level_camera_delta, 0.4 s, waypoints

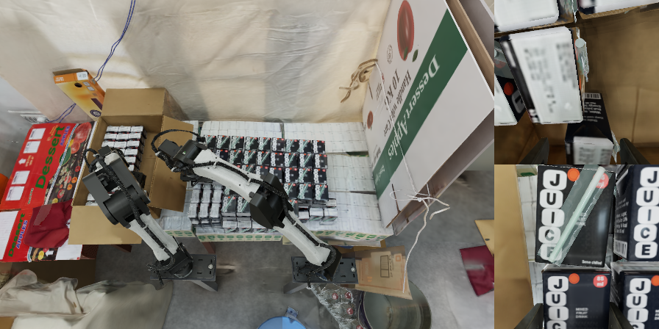R -157 873 421, 3 95 31, 100 -1 -7, 52. L -407 977 388, 1 100 -1, 12 1 99, 59. Camera 1041, 0 88 47, 100 0 0

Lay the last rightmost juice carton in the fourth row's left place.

R500503500499500498511 L500499499500500500490
